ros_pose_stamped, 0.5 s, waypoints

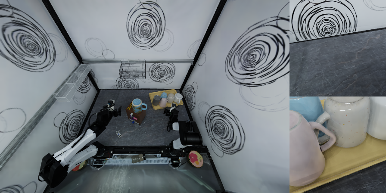R 373 -338 92, 92 -13 -37, -16 -98 -6, 95. L 315 192 239, 95 -18 -27, -20 -98 -7, 94. Camera -121 -57 892, 64 -1 -77, -1 -100 1
right_pose: {position: {x: 0.3733, y: -0.3379, z: 0.0918}, orientation: {x: 0.824, y: -0.086, z: 0.560, w: 0.020}}
right_gripper: {position: 0.0946}
left_pose: {position: {x: 0.3154, y: 0.1916, z: 0.2387}, orientation: {x: 0.792, y: -0.101, z: 0.602, w: 0.034}}
left_gripper: {position: 0.0940}

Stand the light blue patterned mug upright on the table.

left_pose: {position: {x: 0.2492, y: 0.0631, z: 0.3315}, orientation: {x: 0.820, y: -0.297, z: 0.462, w: 0.160}}
